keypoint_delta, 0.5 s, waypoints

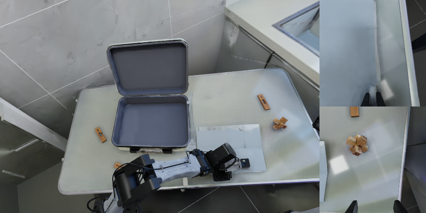R 488 686 284, -3 93 36, 100 0 9, 45. L 174 858 169, 57 82 0, -1 0 -100, 9. Camera 874, -12 85 51, 99 14 0

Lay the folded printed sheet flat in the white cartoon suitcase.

R500500500496500500504500500 L497457504495503509494504491
